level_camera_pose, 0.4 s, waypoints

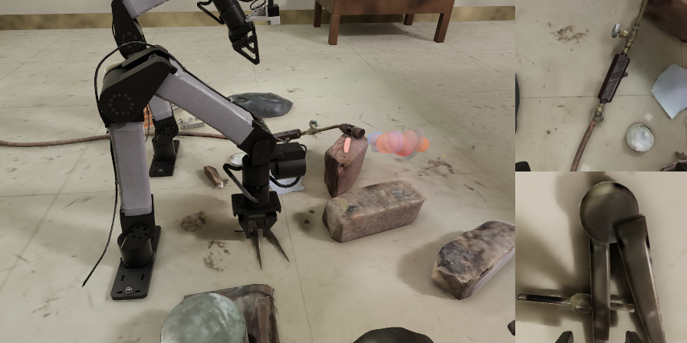R -6 584 618, -1 100 -3, 99 1 14, 35. L -9 299 1031, 48 87 5, 5 2 -100, 92. Camera 606, 0 56 83, 100 0 0
R499646405499600497599501514035 L498575508548587505505502400092

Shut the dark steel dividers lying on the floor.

R503642399500600498597500525072
